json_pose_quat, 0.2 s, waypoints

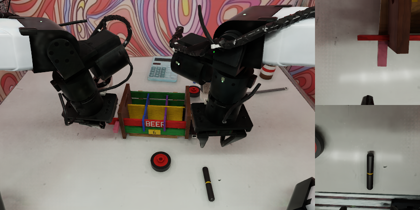R 146 -142 133, 4 1 -100, 3 -100 0, 40. L 209 113 125, 26 -2 -97, -12 -99 -1, 0. Camera -127 -34 495, 74 2 -68, 0 -100 -3
{"right": {"position": [0.146, -0.142, 0.133], "rotation": [0.002, -1.000, -0.013, -0.018], "gripper": 0.040}, "left": {"position": [0.209, 0.113, 0.125], "rotation": [0.001, 0.990, -0.062, 0.129], "gripper": 0.000}}

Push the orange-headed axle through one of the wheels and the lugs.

{"right": {"position": [0.138, -0.144, 0.126], "rotation": [0.000, -1.000, -0.009, 0.002]}}
